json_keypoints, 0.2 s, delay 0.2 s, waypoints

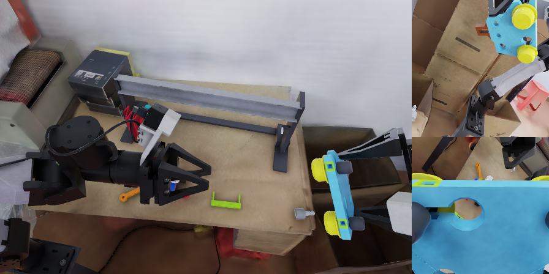R 135 -216 347, 7 81 -58, 68 38 62, 81. L 137 -1 297, 5 -100 0, -85 -4 52, 43. Camera -49 -39 673, 57 10 -81, 17 -99 0
{"right": {"points": [126.9, -313.2, 416.2, 100.7, -235.2, 315.4, 169.7, -196.5, 377.7]}, "left": {"points": [131.3, 118.8, 296.7, 110.2, -2.3, 312.9, 163.6, 0.2, 280.4]}}

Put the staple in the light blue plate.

{"right": {"points": [123.3, -313.9, 416.5, 102.7, -232.3, 320.7, 161.6, -199.6, 374.7]}, "left": {"points": [123.6, 108.0, 301.7, 134.6, -13.9, 278.6, 180.4, 15.9, 239.9]}}
